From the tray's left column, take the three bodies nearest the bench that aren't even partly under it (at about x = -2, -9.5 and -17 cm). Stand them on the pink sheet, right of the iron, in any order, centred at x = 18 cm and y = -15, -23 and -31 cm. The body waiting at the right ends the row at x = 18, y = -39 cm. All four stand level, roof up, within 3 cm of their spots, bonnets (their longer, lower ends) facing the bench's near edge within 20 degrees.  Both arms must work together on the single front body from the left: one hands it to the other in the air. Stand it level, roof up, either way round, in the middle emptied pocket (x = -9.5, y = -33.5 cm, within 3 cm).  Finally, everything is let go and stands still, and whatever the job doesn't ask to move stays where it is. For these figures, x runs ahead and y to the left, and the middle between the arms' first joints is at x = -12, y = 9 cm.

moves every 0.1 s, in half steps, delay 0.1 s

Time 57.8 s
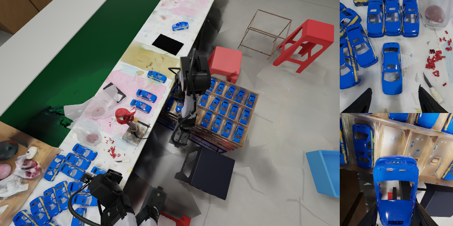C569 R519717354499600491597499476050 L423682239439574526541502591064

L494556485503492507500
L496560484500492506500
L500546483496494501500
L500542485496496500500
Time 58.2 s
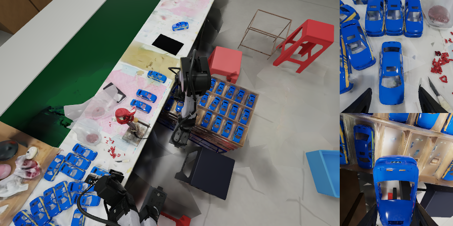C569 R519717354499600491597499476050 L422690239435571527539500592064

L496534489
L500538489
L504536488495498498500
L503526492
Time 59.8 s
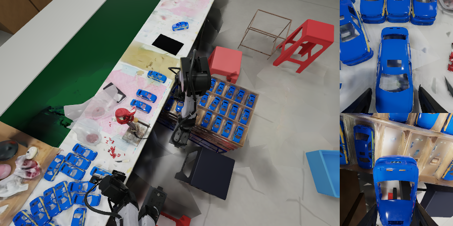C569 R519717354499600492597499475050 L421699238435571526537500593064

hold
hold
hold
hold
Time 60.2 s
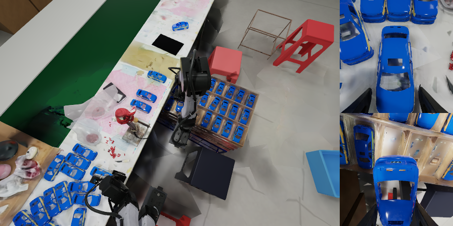C569 R519717354499600492597499475050 L421699237435571525537501593064

L498500501500500500480
L498500501500500500480
L500500500500500500490
L500500500500500500492
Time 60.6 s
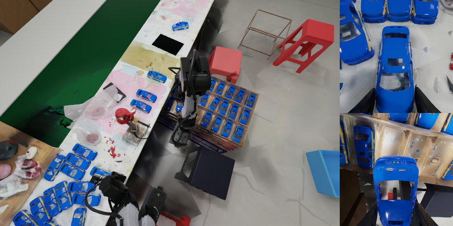C569 R519717354499600492597499475050 L421699237435571525537501593053

L501500502500500500492
L501500502500500500492
R503476503501492502490 L500474500500500500480
R507452506503482503490 L500450500
R512416519510468503490 L496422506
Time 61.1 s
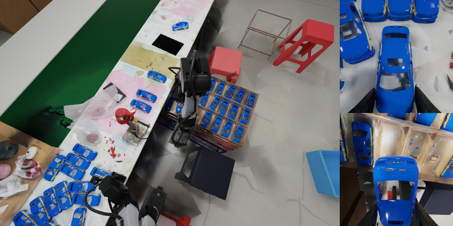C569 R520714351499599488597498477050 L423698235437574523537503593053

R515394533515456505490 L484398515507500508490
R512390536517446504490 L486378525509508512490
R507394538515442505490 L496372527508516510490
R494408535512440504490 L515390533504530505490
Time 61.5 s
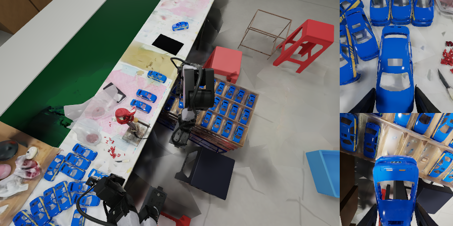C569 R522696354499600493600501497050 L424686234439576522539505592053

R484418536512440504490 L533406539503542501490
R469434536510440503490 L544424541501550497490
R455442537508438503490 L551432542501556497490
R441456536506440504490 L555436547501558497490
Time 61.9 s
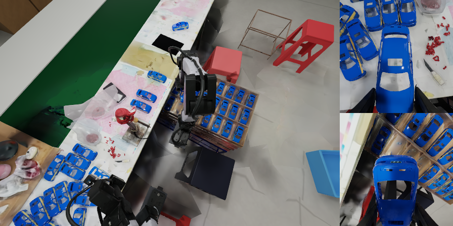C569 R519683359499600497597501525050 L431678236447580528555507583053

R433466537506442504490 L558436548500560496490
R421484535501444504490 L557438546502560495490
R414494534499446503490 L558438544503558497490
R434500524496460501490 L546448540506546498490
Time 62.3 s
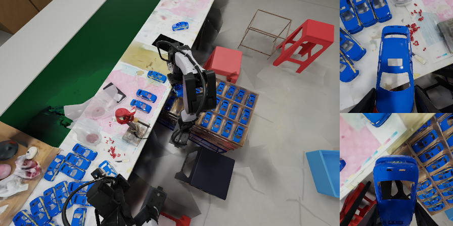C569 R507678365499600501586501551050 L439673239461585535575507566053

R434504524496462501490 L547450542507544497490
R427506527496462501490 L550450540505544496490
R430508525498464501490 L548454539506540498490
R429508526498462501490 L554454543507542497490
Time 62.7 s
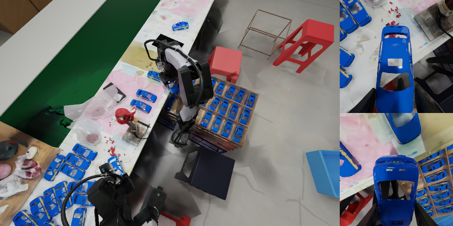C569 R497679368499600499575501566050 L446668242471586541587506549053

R423508528498460501490 L561456545507544495490
R429508528499464503490 L556458543507538495490
R429512526498462501490 L561460551509538494490
R422510526498460501490 L571462556509540494490
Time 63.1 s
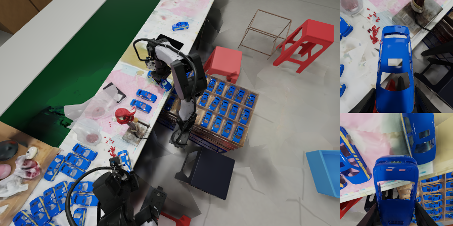C569 R486679372499600499563501578050 L454666247481587544595505531053

R424510526498462501490 L568462553510536494490
R435522519498466501490 L568466557512530493490
R445534518498468501490 L569468565515526494490
R442542516496468500490 L574468572517526495490
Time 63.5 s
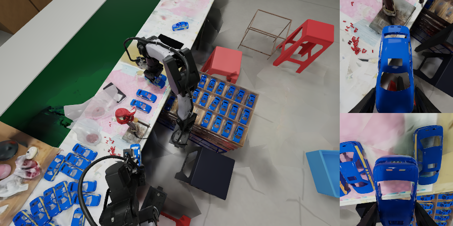C569 R476681375500600498550501587050 L465665256492588547599503511053

R455534516498474501490 L551468553515514494490
R467538513499482503490 L548470550515512494490
R478542509501488502490 L548470556516512496490
R483550505498490501490 L553470557516514496490
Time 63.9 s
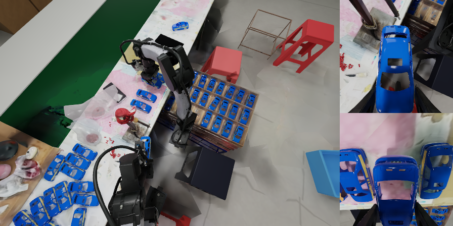C569 R471685378499600500542501591050 L473665264498585552600502500053

R491556493495492498490 L545472549514510497490
R499554486492492497490 L535470540514506497490
R500550485491492495490 L531468535512506497490
R499546486492492497490 L528468532512506497490
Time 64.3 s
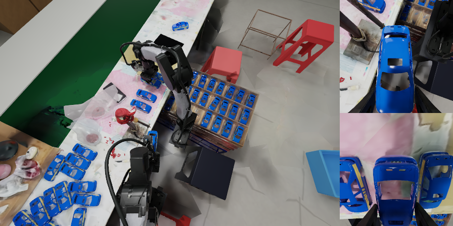C569 R470688379498600501542500591050 L478666269501584554600502495053

R499544487492494497490 L526468533512506497490
R500544485492494497490 L524468529511504496490
R499542486492494497490 L524468529511504496490
R499542486492494497490 L526468528511504496490
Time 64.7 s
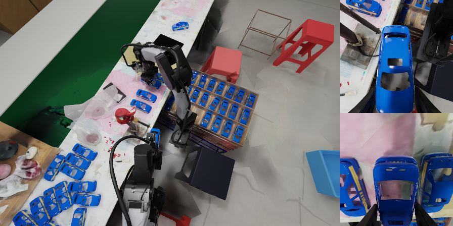C569 R470690379498600501542500591050 L481666271502583555600502492053

R499542486492494497490 L526468528511506496490
R500540485492494497490 L523468525511504496490
R500536485491494495490 L519466521511504496490
R500534485492494497490 L516466518511502496490
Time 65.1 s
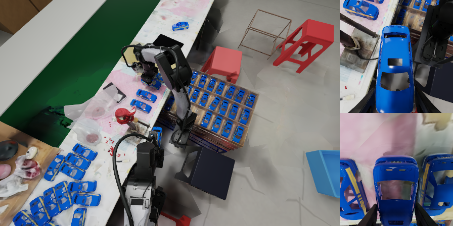C569 R470692379498600501542500591050 L482666273503583556600502491053

R499532486492494497490 L516466518511502496490
R499530486492494497490 L515468516509502496490
R499530486492494497490 L515468516509502496490
R499526487492494497490 L511474513507502497490
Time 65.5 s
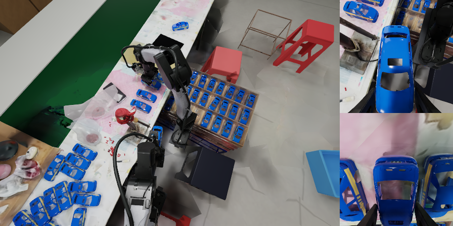C569 R470694378499600499541501591050 L483664274504581558599502490053

R499514492496496500490 L507486506
R499506496 L505492502
L503496501
L503496501
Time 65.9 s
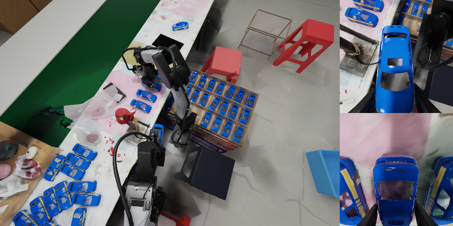C569 R470696377500600497539503592050 L484662275504581559599502490053

hold
hold
R500502500
R500506500
R500506500500500500515
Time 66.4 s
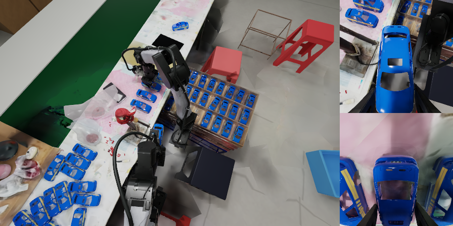C569 R470697377499600497539503592050 L484662275504580559599502490053

R500504500500500500515
R500502500500500500512
hold
hold
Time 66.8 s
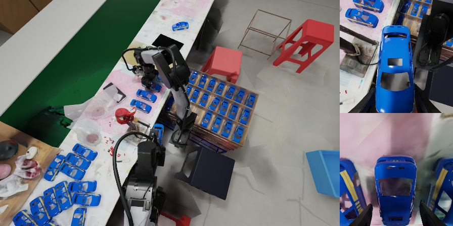C569 R470697377499600497539503592064 L484662275504580559599502490053

hold
R502476499
R502448499
R501420502502502499500
R491392516509506505500
R487378522514508507500
R487402522514508509500
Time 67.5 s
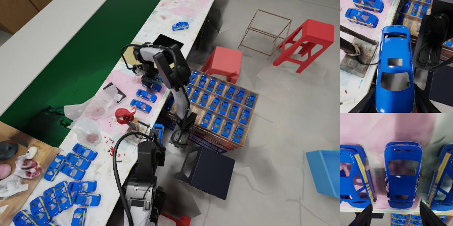C569 R472687374503600492539506592064 L484662275504580559599502490053

R501410514514524507500
R519408499510538503500
R517418504510536503500
R516416509515542505500 L504502520502500499490
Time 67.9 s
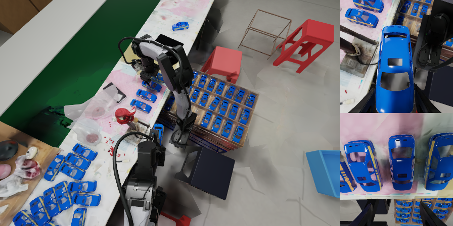C569 R473678372503600492548506588064 L484662275505580559599502490053

R526420505512548502500 L507506538504502499490
R538420498509558501500 L512512562504502499490
R539418500512562502500 L515524570501504497490
R537424496513562501506 L517526575501504497490
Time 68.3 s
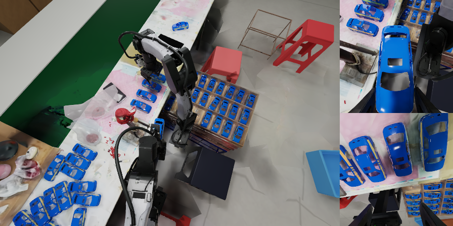C569 R479670369504599490566505575064 L485661285505577564599502489053

R536430494512562502506 L518526577501506497490
R526446500512548502500 L514520551
R528450500512548502500 L514520552501504497490
R532452494509550501500 L516520562504506499490
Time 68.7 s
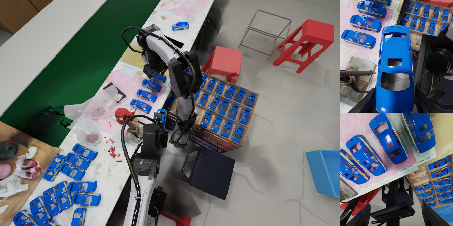C569 R483665367503600491582503558070 L487663296507575566599501488053

R528456495509542501500 L514520551
R530458490507546502500 L514526551497506499490
R535462484504550500500 L515524561501506497490
R530468488504542500500 L514518552502506499490
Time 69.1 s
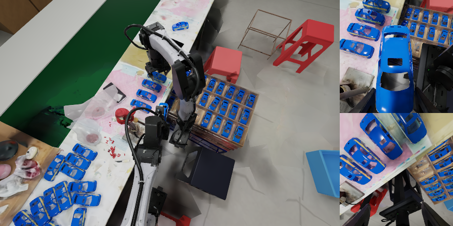C569 R487661365502600491591502541070 L489664307508572569599501487053

R532472483504544500500 L515526550500506500490
R535476475502550499500 L516526562502508499490
R534478478499542498500 L514522552502506499490
R534478478502546499500 L514528552500508500490
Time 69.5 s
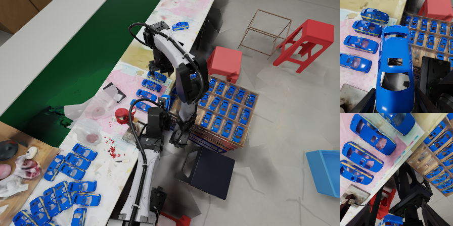C569 R491658362500600491597502522070 L491666317510569571599501485053

R534480478502546499500 L514526557500508500490
R532482479502542499500 L514522552502508499490
R531480479502540499500 L512528542500506500490
R529484480499538498500 L512526541500506500490
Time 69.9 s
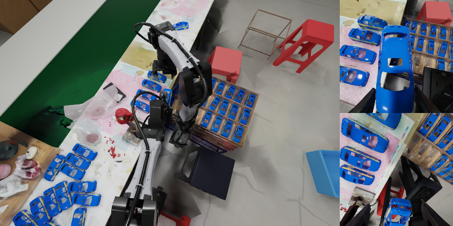C569 R494657359498600491600502505070 L492667326512568573599500484053

R529486480499536498500 L512524541500506500490
R526486483502532499500 L511526534498506501490
R520486486502524499500 L508524520498506501490
R518486486502520499500 L509522518498506501490
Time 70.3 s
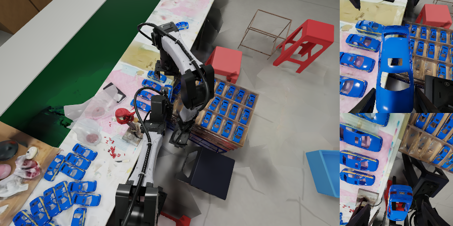C569 R497656357497599490600502492070 L494668332513566574599500483053

R517488489502520499500 L507522517498506501490
R519488488502520499500 L507522519498506501490
R519488488501518497500 L507526517496506501490
R518488486501518497500 L507526517496506501490
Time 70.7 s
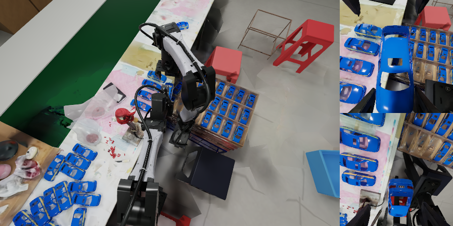C569 R498656356497599490599502487070 L494668335513565575598500482053

R519488488501518497500 L507526517
R517488489502516499500 L506524510
R516488492502512499500 L504524505
R512490493502510499500 L504524500
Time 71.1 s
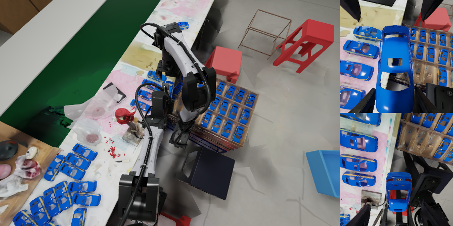C569 R498655356497599490598502483070 L495668337514565575598500482053

R512490493502508499500 L504524500
R512490493502508499500 L504526499
R512490493502508499500 L504522499
R509492494502506499500 L502512499
